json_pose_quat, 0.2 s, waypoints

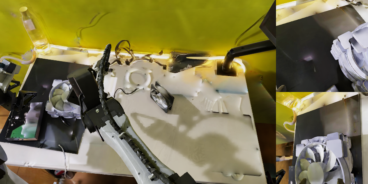R 339 325 156, 43 66 -61, 25 -74 -63, 35. L 282 523 114, 76 -12 -63, -14 -99 1, 79. Camera 71 11 754, 48 21 -85, 41 -91 0
{"right": {"position": [0.339, 0.325, 0.156], "rotation": [0.361, -0.896, -0.035, -0.256], "gripper": 0.035}, "left": {"position": [0.282, 0.523, 0.114], "rotation": [0.035, 0.902, -0.063, 0.426], "gripper": 0.079}}

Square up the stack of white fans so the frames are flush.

{"right": {"position": [0.341, 0.320, 0.158], "rotation": [0.362, -0.895, -0.035, -0.258], "gripper": 0.034}, "left": {"position": [0.267, 0.493, 0.147], "rotation": [0.015, 0.898, -0.025, 0.439], "gripper": 0.080}}
